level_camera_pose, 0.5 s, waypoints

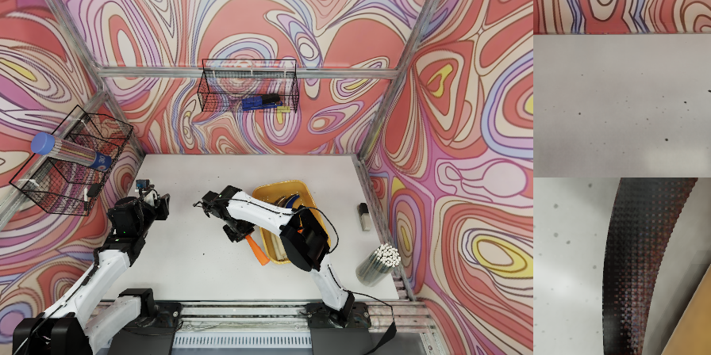R -71 778 379, 19 98 9, 80 -20 56, 17. L -376 683 477, 2 36 93, 100 0 -2, 50. Camera 883, 0 77 64, 100 0 0
R482695345519598509580480556017 L406671369502536593600500498050

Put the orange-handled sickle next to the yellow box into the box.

R507687354513599506583486554000 L406671369502536593600500498051
